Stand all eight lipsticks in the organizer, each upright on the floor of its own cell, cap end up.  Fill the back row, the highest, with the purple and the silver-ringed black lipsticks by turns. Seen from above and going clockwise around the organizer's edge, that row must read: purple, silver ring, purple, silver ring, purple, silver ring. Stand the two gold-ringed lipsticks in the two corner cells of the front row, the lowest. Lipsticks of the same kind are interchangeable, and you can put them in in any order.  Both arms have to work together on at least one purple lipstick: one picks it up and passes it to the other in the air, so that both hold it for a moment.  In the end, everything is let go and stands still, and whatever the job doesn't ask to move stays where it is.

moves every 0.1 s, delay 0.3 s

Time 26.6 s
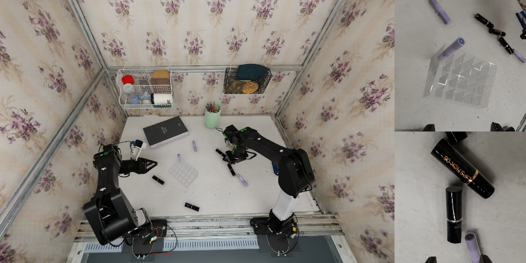C550 R552698358501600502595498532036 L449676347572555542569444455042

R500496498
R500497500
hold
hold
hold
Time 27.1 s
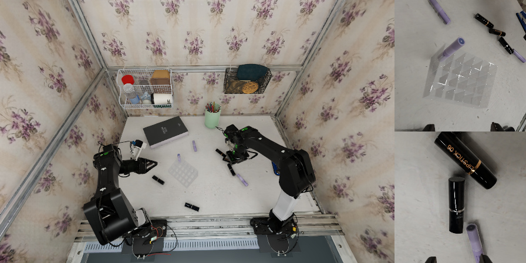C550 R553696357501600499595500532036 L449676347572555542569444455042

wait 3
R499506504
R498511506
R496524511
R495536514
R496551514498501499500
R498561512497502499500
R499555509
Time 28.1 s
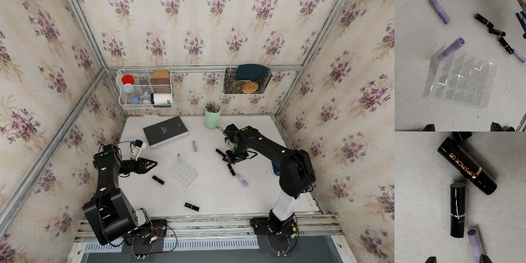C550 R551697359499600503594500533036 L449676347572555542569444455042

R500546507
R499534505
R500528502
R502522500
R503519497
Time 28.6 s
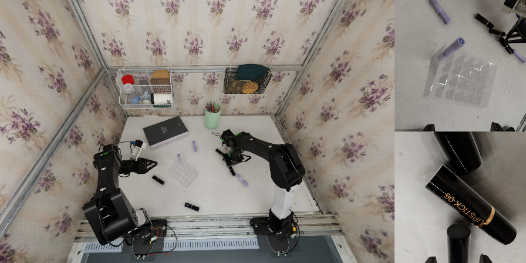C550 R550712362500600501595500532036 L449676347572555542569444455042

R504517496497501498494
R505517494496501498494
R505517494496501498489
R505517493496501498489
R505515494496501498489
